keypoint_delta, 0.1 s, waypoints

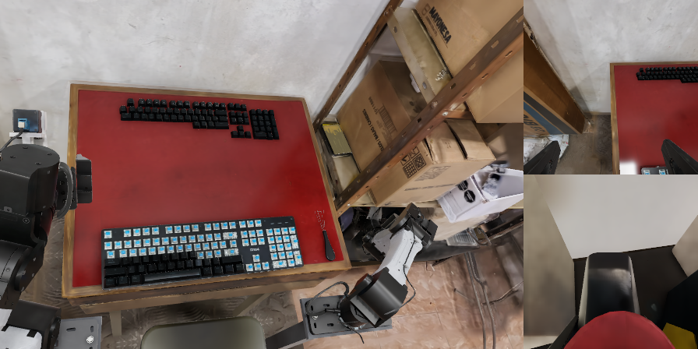R 735 1177 624, 3 49 87, 100 -2 -3, 52. L -171 603 329, -15 52 84, 98 1 17, 94. Camera 1325, 25 83 50, 96 -29 0

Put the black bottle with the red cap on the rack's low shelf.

R507501502549504497467505497 L499500500507499501497499501
